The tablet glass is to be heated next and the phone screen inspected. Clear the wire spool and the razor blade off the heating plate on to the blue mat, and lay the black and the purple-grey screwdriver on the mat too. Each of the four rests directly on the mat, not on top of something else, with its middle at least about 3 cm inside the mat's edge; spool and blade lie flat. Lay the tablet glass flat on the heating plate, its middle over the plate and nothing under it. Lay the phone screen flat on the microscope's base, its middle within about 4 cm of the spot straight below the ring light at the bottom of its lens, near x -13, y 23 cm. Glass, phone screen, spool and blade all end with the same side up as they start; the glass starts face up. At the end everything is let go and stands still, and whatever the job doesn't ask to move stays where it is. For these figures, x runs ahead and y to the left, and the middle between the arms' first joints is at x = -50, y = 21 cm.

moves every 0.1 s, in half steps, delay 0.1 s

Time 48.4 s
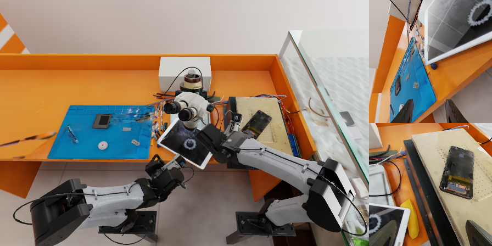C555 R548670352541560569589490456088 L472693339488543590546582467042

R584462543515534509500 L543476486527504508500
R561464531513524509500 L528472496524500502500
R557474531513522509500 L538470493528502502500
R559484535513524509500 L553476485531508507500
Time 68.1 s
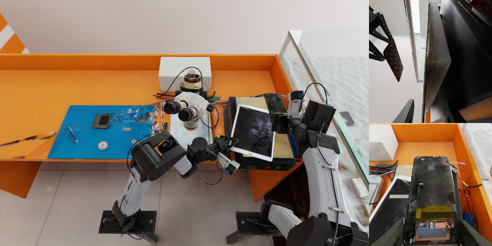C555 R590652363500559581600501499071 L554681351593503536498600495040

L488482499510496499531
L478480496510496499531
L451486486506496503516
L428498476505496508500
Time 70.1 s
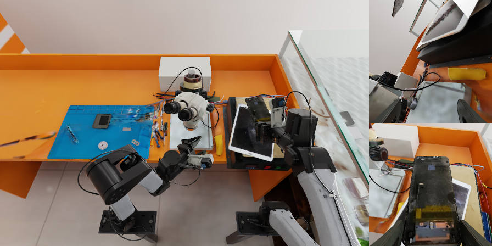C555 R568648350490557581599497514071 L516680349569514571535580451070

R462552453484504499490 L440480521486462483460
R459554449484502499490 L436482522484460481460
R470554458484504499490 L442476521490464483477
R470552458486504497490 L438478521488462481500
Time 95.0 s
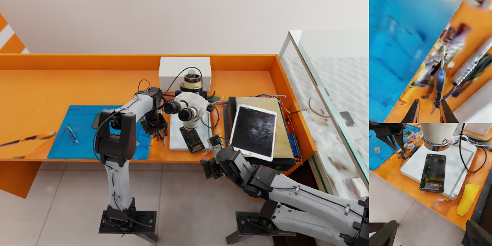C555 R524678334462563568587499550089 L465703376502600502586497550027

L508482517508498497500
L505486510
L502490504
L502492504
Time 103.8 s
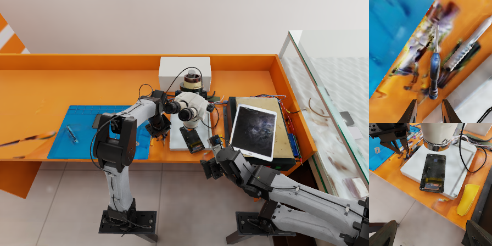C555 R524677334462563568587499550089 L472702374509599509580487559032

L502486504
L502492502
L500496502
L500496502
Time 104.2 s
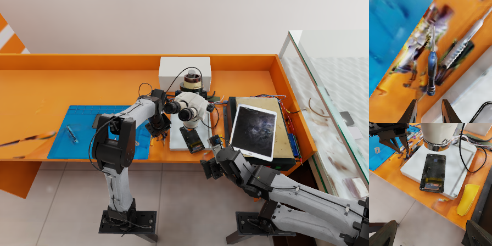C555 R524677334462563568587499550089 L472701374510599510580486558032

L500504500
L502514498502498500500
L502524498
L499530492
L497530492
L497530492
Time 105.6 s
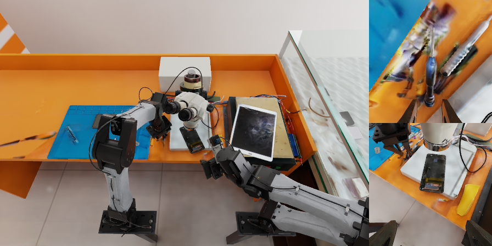C555 R524677334462563568587499550089 L473705375511598514579483559032

L497532490492500503500
L497532488492500503500
L497532488492500503500
L497532488492500503500
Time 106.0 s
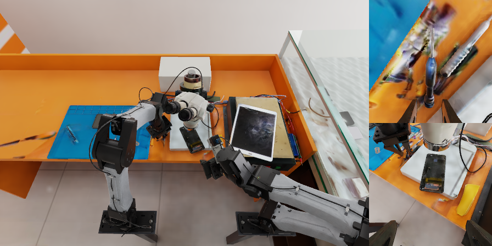C555 R524677334462563568587499550089 L473706375511598514579483559032

L497530490492500503500
L497530490492500503500
L497528490492500503500
L497528490492500503500
L497528490492500503500
L497528490492500503500
L497528490492500503500
L497524492494500503500
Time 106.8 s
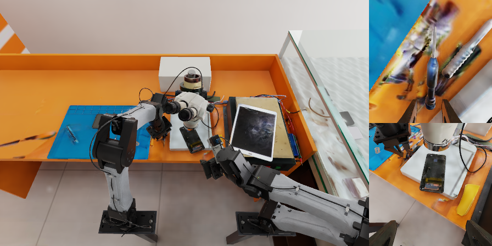C555 R524677334462563568587499550089 L473707374510599512579484559032

L497516494
L498510496
L498510496
L498510496498500500469
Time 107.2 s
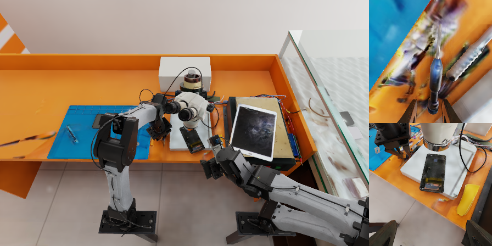C555 R524677334462563568587499550089 L473708374510599512579485559032

L498510496498500500469
L498508496498500500488
L498508496498500500488
L498508496498500500488
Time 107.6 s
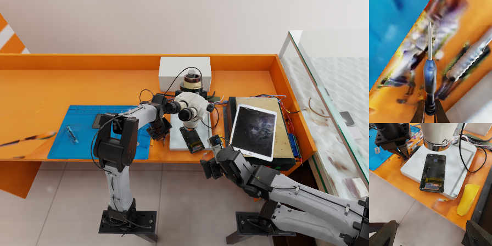C555 R524677334462563568587499550089 L473708374510599512579485559014

L498508496
L498508496
L498508496
L498508496
L498508496
L498508496
L498508496
L498508496
L498496496
L498484496
L498454498
L498424502
L495398512506502499490
L494378529514502499490
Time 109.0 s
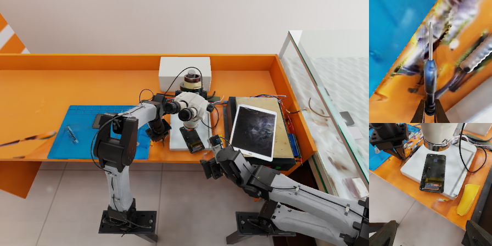C555 R524677334462563568587499550089 L472705370508600503579491560013

L468388519516506499490
L443410511514508503490
L436432504512508503490
L430450498510510505490
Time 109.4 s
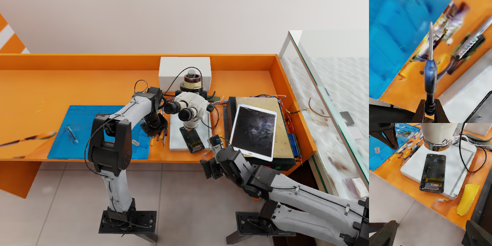C555 R524677334462563568587499550089 L466695369508600504580491560013

L423460489509514507490
L410468478505514510490
L430472482505512508490
L430478480505512510490
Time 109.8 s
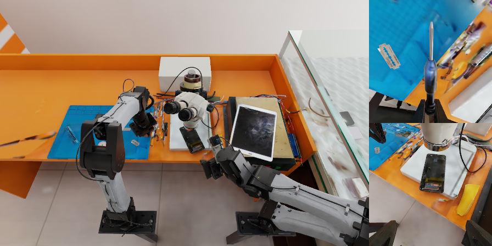C555 R524677334462563568587499550089 L454693367507600504581492557013

L426482476505512510490
L409484472503512512490
L430480484505512510490
L435494486505514510490
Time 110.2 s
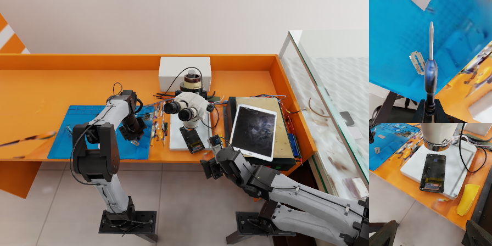C555 R524677334462563568587499550089 L445695363505600502583495556013

L438504483505514510490
L432510482505512512490
L447498491507510509490
L462498497507510509490
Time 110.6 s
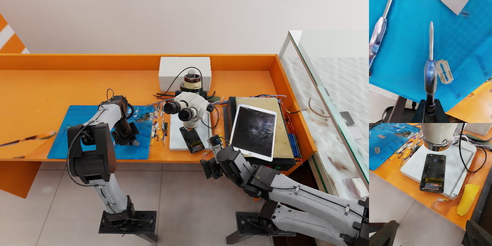C555 R524677334462563568587499550089 L436700358503600499585499553013

L472502502507508507490
L474506500507508507490
L476506500505506508490
L478506498503504508490
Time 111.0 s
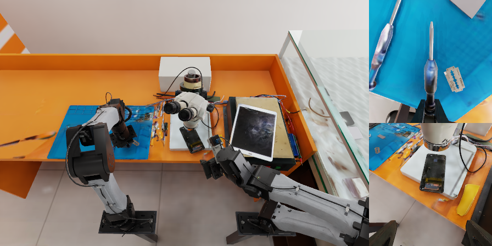C555 R524677334462563568587499550089 L434703358501600500587499550013

L480504502503504506490
L482506502503502506490
L484508503
L486506501
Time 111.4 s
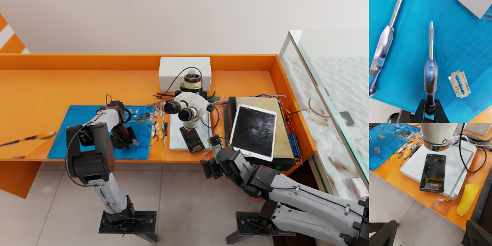C555 R524677334462563568587499550089 L433705358501600501587499549013

L486504501
L486502501
L486498503
L486496503
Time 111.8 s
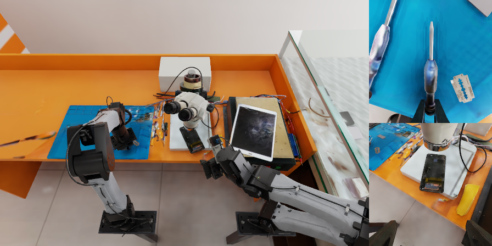C555 R524677334462563568587499550089 L433706358500600501587499549013

L486494503
L486494503
L486494503
L486492505
L486492505
L488492505
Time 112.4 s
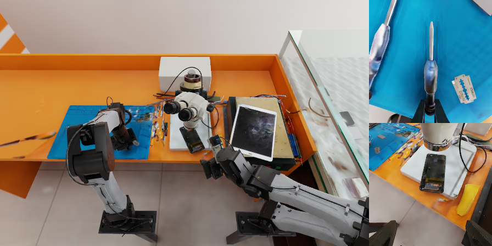C555 R524677334462563568587499550089 L433707358500600501587500549013

L488492505
L488492505
L490492505
L493492507
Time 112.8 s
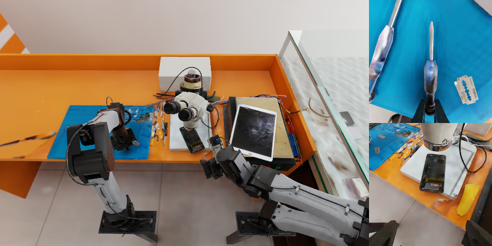C555 R524677334462563568587499550089 L432707357499600500587500549013

L495492506
L495492506
L497492506
L497492506
L497492506
L497492506
L497492506
L497494506
L497494506
L497494506
L499494506
L499494506
L499494506
L499494506502500500517
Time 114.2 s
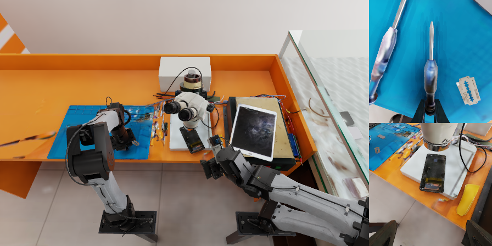C555 R524677334462563568587499550089 L432707357499600500587501549013

L499494506502500500517
L499494506502500500513
L499494506
L501494506
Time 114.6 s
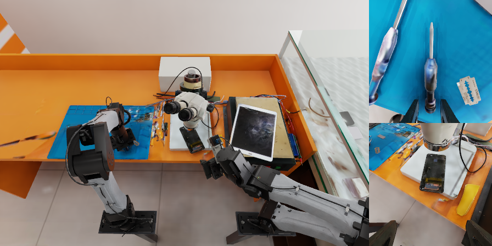C555 R524677334462563568587499550089 L431707358499600501587501549029

L500494504
L500484502
L500474504
L500448504
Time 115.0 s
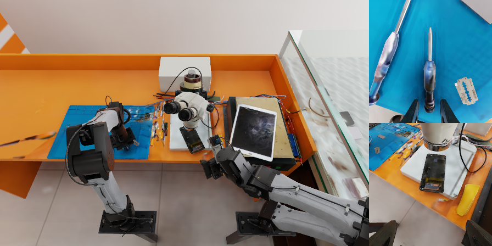C555 R524677334462563568587499550089 L431706358498600501587501549029

L500424502
L500400502512500501500
L500390500518500500500
L500384482526500500500
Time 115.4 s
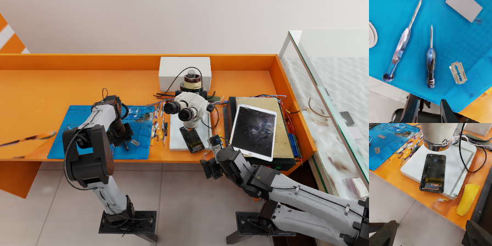C555 R524677334462563568587499550089 L431694357498600501587501549029

L501382470532500499500
L505404467528500498500
L507432469520502496500
L510472479508502495500
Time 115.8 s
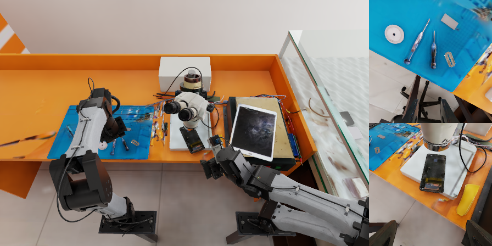C555 R524677334462563568587499550089 L430674353495598519587495549029

L511492487501502494500
L513502493499502494500
L513502493499502494500
L511502493499502494500
L511502491499502494500
L511502493499502494500
L511502491499502494500
L511502491499502494500
L511502491499502494500
L511502491499502494500
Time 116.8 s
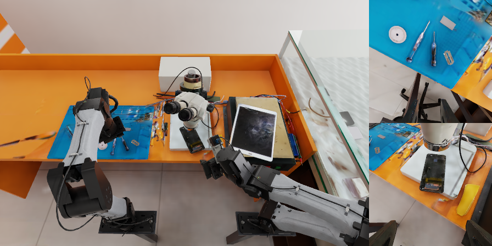C555 R524677334462563568587499550089 L429673353495598520587494548029

L511502491499502494500
L511504493497500494500
L507506493
L505508494
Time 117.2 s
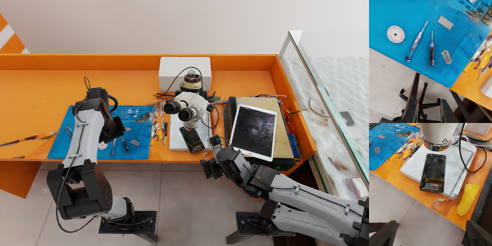C555 R524677334462563568587499550089 L430672352497598521587493548029

L506508495
L506508495
L504506496
L506508495
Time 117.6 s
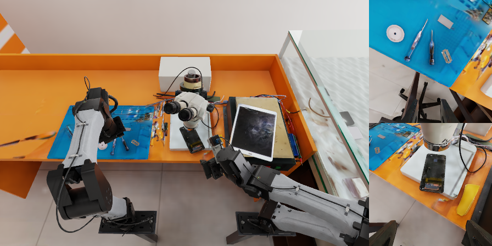C555 R524677334462563568587499550089 L430672352497598521587493548029

L506508495
L504508496
L504506496
L504508496
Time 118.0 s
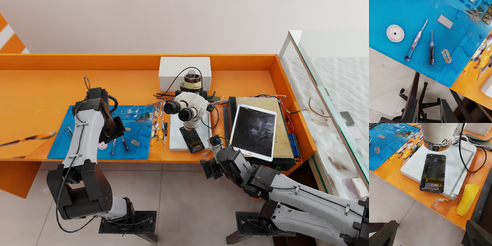C555 R524677334462563568587499550089 L430672352497598521587493548029

L504506496
L504508496
L504508496
L504506496
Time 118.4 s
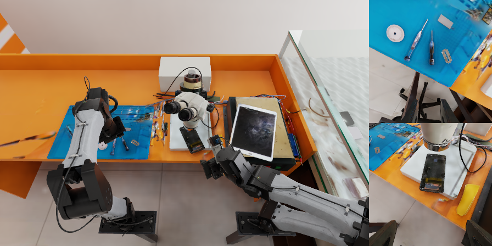C555 R524677334462563568587499550089 L430672352497598521587492548029

L504508496
L504508496
L504508496
L504508496
L506508495
L504506496
L504506496
L504506496
done
